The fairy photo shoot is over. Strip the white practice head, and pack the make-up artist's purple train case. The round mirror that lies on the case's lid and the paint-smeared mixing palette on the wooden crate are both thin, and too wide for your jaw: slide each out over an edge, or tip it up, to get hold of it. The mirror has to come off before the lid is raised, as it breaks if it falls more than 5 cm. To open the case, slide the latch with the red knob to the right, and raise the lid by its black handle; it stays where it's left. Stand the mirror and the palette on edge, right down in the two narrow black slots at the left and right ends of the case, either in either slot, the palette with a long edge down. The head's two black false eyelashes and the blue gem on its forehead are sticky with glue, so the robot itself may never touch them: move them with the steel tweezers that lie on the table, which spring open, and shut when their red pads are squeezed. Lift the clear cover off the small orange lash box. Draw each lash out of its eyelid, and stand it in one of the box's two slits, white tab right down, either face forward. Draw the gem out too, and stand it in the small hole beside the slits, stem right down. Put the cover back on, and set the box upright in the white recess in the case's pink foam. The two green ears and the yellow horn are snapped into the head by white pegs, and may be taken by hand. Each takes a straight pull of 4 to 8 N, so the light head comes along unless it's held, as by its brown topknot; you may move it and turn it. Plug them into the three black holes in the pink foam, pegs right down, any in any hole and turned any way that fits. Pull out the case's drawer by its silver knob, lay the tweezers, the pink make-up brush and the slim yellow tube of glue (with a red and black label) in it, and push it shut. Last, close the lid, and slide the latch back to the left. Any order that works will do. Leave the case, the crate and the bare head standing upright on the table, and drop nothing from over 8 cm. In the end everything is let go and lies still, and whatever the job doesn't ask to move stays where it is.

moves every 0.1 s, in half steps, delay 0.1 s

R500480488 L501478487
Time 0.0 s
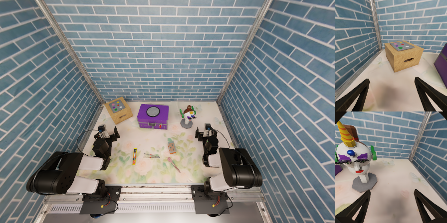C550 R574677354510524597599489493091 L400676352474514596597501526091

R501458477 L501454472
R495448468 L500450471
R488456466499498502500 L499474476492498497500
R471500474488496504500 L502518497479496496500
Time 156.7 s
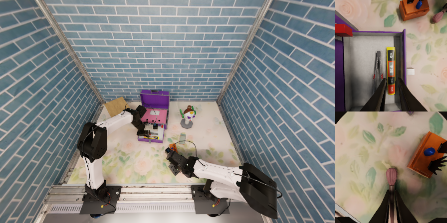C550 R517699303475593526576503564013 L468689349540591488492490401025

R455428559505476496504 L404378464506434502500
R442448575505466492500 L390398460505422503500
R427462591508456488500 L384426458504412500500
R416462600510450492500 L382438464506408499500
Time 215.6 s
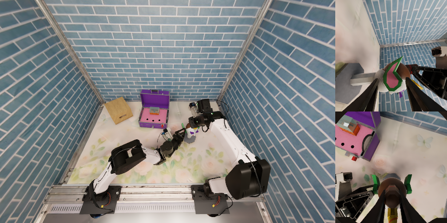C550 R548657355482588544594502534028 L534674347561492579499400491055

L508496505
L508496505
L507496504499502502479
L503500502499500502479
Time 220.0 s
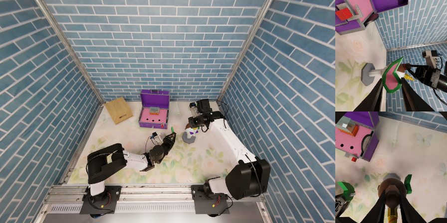C550 R548657354484589543596503529028 L516669337556503583513401495036

R504492505503540499490 L476508530503504550490
R507492507503562499490 L466510549506508575490
R513492506503578499490 L461510560505512591490
R520492506503592499490 L463512564503520602490
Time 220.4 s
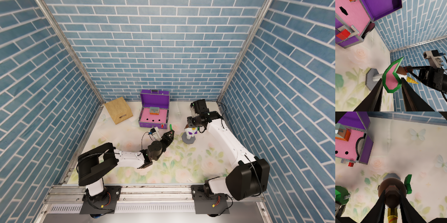C550 R547657353494589545600503507028 L511667343554514583537408491036

R526492507503598499490 L465520561499528609490
R531492503504602498490 L460534558494536613490
R534492498505604496490 L455546554488540614490
R535494494504592493490 L450552551482546612490
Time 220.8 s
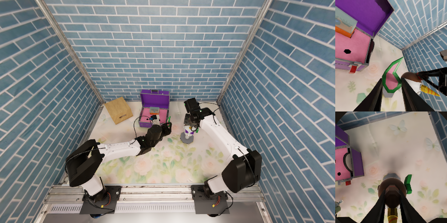C550 R547657352510590543595504469028 L506664354552533579570430483036

R534494488503578492490 L447554549479552610490
R532494487503554492490 L447568545473556601490
R530494486502534489490 L444588538466558597490
R525500487500518488490 L444596528461558587490
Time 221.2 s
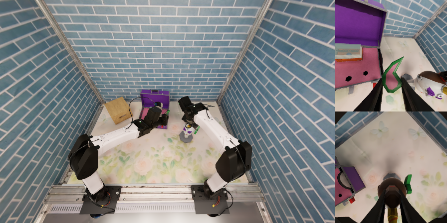C550 R547657351523590538579506439028 L499661367547557568588466468036

R521504490499510487490 L445588522458556575490
R517504492499506487490 L450576515460552562490
R516504494499504487490 L451570509461548553490
R516504494497502486490 L455574500463542543490
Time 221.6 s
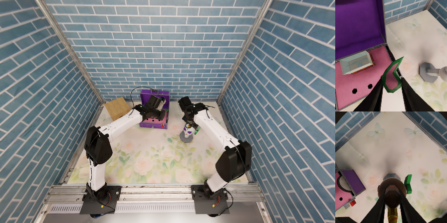C550 R548657351524589538576507435028 L492666376538578550586490449036

R516504494497502486490 L458580494464534537490
R516504494497502486490 L468586484470524528490
R516504494497502486490 L478586483476514518490
R514506493496502488490 L483568482481508511490
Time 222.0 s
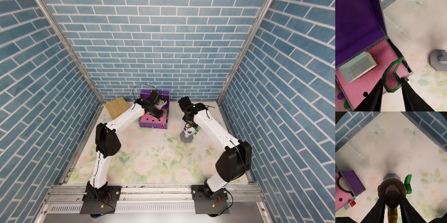C550 R548657350526589538575506435028 L488672379533587537578497437036

R512506493497500491490 L487552487486502507490
R508504495497500493490 L490538493488500504490
R505504496 L491536496488498504490
R502502497 L491534496488498504490
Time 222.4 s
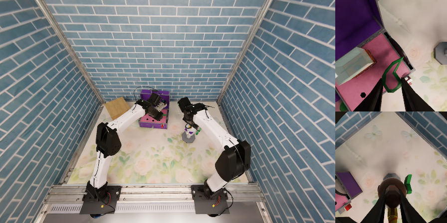C550 R550657350530588537575502434028 L487675377532589533576497435036

L491534496488498504490
L491530496491498503490
L491518499493498503490
L496504500
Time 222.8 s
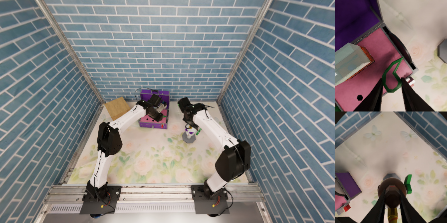C550 R550657350530588537575502434028 L487679377530591530576496435036

hold
hold
hold
hold
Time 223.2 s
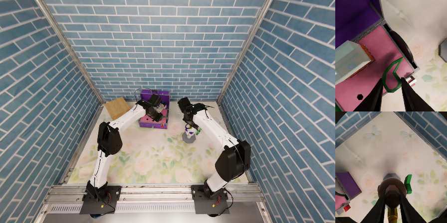C550 R550657350530588537575502434028 L486679377530591529576496435036

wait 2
R500502500500500500514
R500502500500500500512
R498502499500500500509
R496504500
